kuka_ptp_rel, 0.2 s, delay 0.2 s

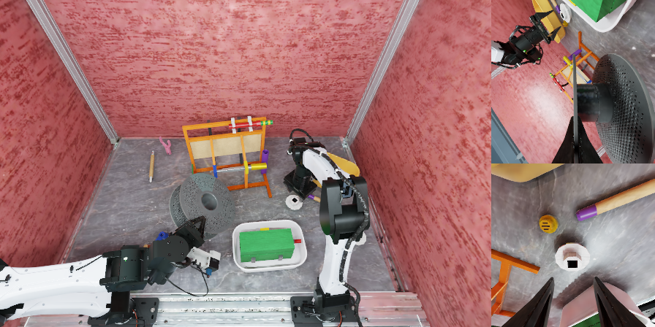R joints 6 114 90 -67 -1 56, 370 -261 79, -1 0 -100, -77 -64 1, 54. L joints -77 54 39 -15 -48 102, 187 61 238, 85 -40 -34, -1 63 -77, 3. Camera -131 -60 883, 63 -1 -77, -1 -100 0

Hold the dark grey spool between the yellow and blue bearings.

R: PTP_REL {A1 -0.03, A2 0.44, A3 -0.81, A4 1.26, A5 0.00, A6 -0.03}
R: GRIP(53.5)
L: GRIP(0.0)
